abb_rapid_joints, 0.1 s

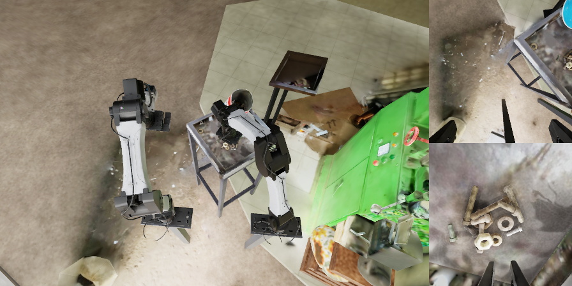R joints 35 120 98 -67 7 64, 346 -14 68, 9 -8 -99, -49 -87 3, 17. L joints 13 76 97 -85 7 12, 268 271 302, 47 -2 -88, -1 -100 1, 95. Camera -191 20 988, 50 3 -87, 8 -100 1
T_ROB_R: MoveAbsJ [34.6,119.9,97.9,-66.7,6.8,63.6], vmax, fine, tool0;
T_ROB_R: g_MoveTo 17.3;
T_ROB_L: MoveAbsJ [13.5,75.8,97.1,-84.6,7.2,11.9], vmax, fine, tool0;
T_ROB_L: g_MoveTo 94.6;

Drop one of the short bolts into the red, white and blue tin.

T_ROB_R: MoveAbsJ [38.3,126.6,108.9,-69.6,9.7,64.2], vmax, fine, tool0;
T_ROB_R: g_MoveTo 16.7;
